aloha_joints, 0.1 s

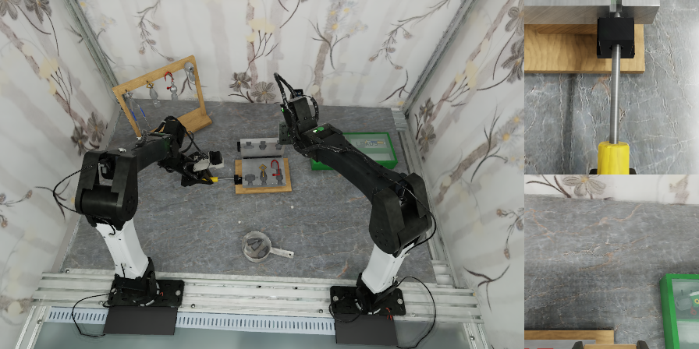R joints 32 103 86 -26 20 18, 453 -92 202, 75 6 -66, 9 -100 0, 30. L joints -7 108 69 -41 37 75, 347 169 58, 4 -60 -80, -100 -8 1, 16. Camera -149 -6 903, 53 0 -85, 3 -100 1
[-0.120, 1.880, 1.209, -0.723, 0.641, 1.306, 0.17, 0.557, 1.796, 1.493, -0.454, 0.351, 0.314, 0.32]

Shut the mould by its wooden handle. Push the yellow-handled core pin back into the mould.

[-0.103, 1.864, 1.218, -0.764, 0.616, 1.332, 0.00, 0.616, 1.676, 1.401, -0.603, 0.354, 0.398, 0.00]
